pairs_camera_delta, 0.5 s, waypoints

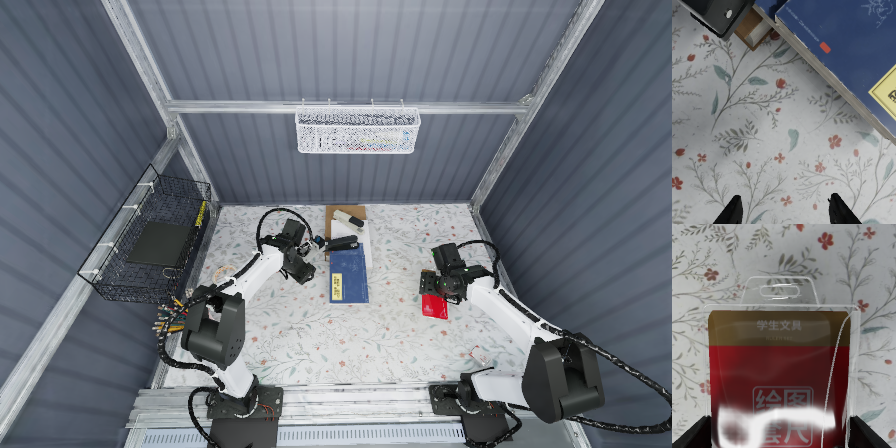R 316 205 877, 5 30 95, 98 16 -10, 76. L -101 159 909, 25 41 88, 70 55 -45, 51. Camera 913, 0 -63 -78

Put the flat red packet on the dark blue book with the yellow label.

R: position x=-201 y=+3 z=-28 rotation rx=-1.9 ry=-3.2 rz=-6.9 grip=-3 | L: position x=+0 y=+0 z=+0 grip=+1
